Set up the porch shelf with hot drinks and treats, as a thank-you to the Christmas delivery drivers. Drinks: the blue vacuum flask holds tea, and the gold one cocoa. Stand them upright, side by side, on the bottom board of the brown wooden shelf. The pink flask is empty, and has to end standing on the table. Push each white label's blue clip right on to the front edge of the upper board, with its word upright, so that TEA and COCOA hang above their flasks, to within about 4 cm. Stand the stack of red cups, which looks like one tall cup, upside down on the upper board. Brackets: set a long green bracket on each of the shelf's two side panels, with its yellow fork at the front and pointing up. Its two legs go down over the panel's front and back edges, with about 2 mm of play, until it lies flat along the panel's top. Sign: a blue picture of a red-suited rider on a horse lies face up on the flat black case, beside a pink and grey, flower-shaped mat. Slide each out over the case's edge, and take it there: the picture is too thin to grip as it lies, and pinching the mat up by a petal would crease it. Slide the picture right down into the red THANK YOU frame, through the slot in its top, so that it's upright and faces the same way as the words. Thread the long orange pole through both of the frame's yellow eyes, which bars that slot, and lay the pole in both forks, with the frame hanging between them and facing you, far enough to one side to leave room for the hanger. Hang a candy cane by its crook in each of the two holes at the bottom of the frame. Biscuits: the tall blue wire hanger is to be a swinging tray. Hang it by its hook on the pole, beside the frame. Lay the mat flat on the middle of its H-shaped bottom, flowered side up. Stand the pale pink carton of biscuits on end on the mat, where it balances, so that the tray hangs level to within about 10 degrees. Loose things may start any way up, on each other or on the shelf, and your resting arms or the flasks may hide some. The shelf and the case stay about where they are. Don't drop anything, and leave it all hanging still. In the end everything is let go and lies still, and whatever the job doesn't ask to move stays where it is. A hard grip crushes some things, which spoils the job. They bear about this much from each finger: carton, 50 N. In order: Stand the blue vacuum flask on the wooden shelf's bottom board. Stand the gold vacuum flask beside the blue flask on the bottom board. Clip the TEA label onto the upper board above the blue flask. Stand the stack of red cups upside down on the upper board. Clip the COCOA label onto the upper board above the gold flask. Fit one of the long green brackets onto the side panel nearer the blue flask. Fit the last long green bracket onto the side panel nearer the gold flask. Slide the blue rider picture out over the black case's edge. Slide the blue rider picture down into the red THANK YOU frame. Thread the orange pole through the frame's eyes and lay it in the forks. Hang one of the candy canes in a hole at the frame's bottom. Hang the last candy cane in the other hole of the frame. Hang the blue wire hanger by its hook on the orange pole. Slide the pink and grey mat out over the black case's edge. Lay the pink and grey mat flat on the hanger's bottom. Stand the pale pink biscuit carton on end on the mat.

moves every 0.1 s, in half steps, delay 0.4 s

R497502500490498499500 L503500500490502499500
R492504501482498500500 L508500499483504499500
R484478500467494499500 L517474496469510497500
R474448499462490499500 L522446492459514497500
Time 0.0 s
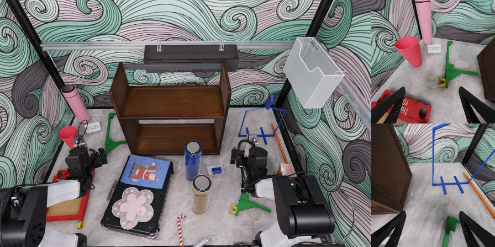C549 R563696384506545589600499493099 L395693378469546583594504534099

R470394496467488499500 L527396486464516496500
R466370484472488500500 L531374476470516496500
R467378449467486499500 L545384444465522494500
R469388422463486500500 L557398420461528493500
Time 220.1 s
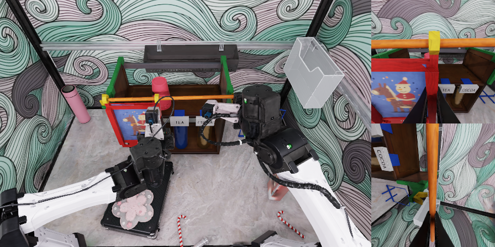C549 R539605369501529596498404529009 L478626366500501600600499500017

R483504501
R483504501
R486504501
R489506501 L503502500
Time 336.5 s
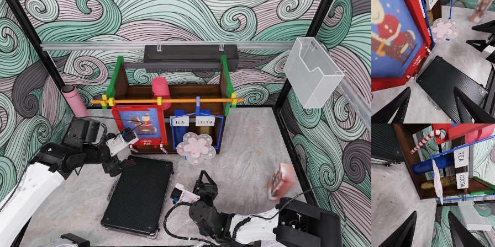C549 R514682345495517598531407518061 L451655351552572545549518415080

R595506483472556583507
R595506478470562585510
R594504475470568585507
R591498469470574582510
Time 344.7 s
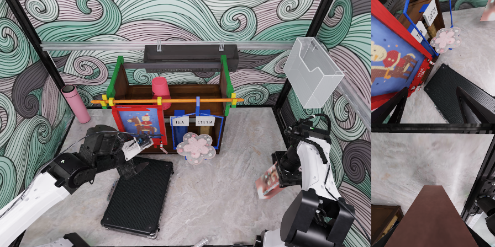C549 R580676342492599507505507400071 L463651351547562563546543423090

R407388529566466537500 L629442477570484501500
R411388538568466534500 L631470477556490505500
R411386543571466534500 L628490482546494507500
R412388554575464529500 L588498498532494506500
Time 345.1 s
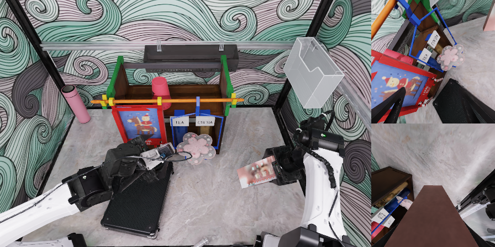C549 R566660340468591527519534408070 L480643348546539580546567442099

R412388562577462526500 L559496508520494501500
R410398570580460520500 L525480508512492495500
R410406576580460517500 L512470505511494491500
R402430570571458515500 L504472501508496491500
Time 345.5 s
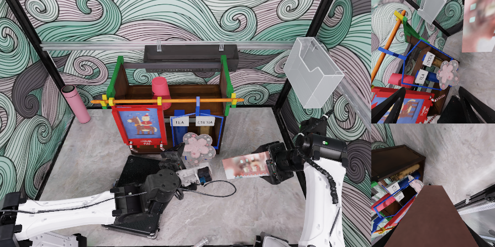C549 R554650341451578539524555420070 L503647343545523586536583458099

R399442561564458514500 L503478500505496491500
R409456543549462513500 L503484500502496494500
R424462528538470514500 L503486500502498494500
R449454523534480513500 L504488498
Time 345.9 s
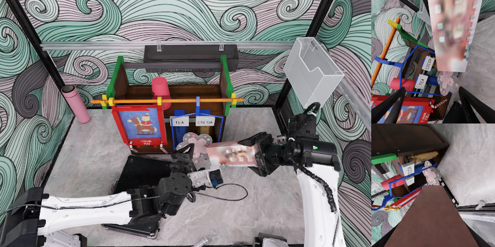C549 R542644347439564546532574441070 L508647344543519588535586464099

R465452523529486512500 L504494498
R475446523528490513500 L503498497
R476446522528490513500
R478446520528490513500
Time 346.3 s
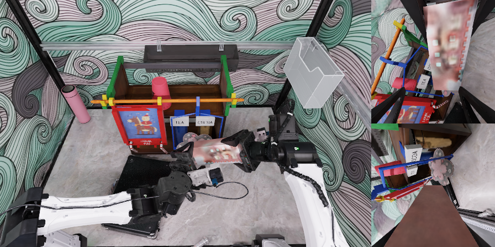C549 R531646350431559541540579454070 L508645344543517589537586466099

R477446518528490513500
R480450517525492511500
R484456516522494508500
R491464514519496505500
